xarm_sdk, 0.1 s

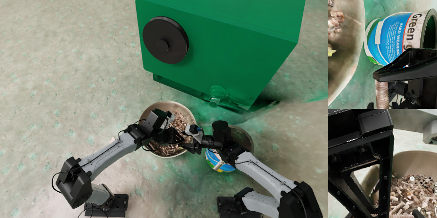R 247 -36 209, 23 91 -35, 97 -26 -3, 58. L 242 -25 212, 9 -78 -62, -15 -62 77, 20. Camera -81 43 974, 54 1 -84, 2 -100 0
right.set_servo_cartesian([246.9, -35.7, 208.8, -175.7, -69.4, 70.9])
right.set_gripper_position(517)
left.set_servo_cartesian([241.8, -24.8, 211.6, 128.9, -10.1, -1.2])
left.set_gripper_position(175)

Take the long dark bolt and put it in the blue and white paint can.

right.set_gripper_position(144)
left.set_gripper_position(301)
